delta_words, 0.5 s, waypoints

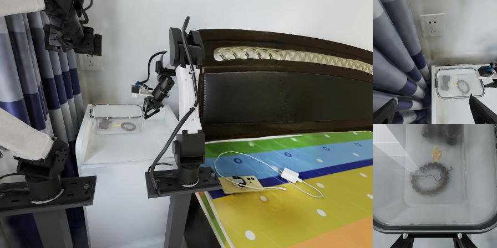R -135 369 792, -48 86 -18, -33 2 94, 45. L -317 107 624, -25 54 80, 96 1 29, 92. Camera 431, 6 44 89, 99 -14 0

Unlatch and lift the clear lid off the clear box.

R right 37 up 9 away 14 tipaway 9 tipright 25 close 45 L right 0
